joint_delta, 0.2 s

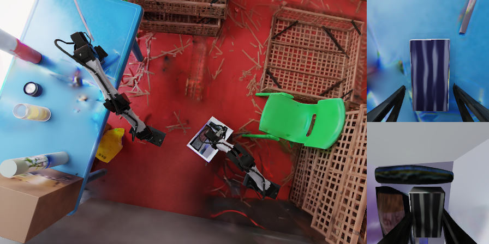R joints 69 155 82 -14 14 82, 178 -38 49, 23 -4 -97, -23 -97 -2, 48. L joints 54 126 144 -88 -4 -13, 267 788 510, 13 33 -93, 92 -38 -1, 85. Camera 91 190 1558, 6 3 -100, 41 -91 0

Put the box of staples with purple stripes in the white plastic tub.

R499531511505512497457 L497498496505497498501
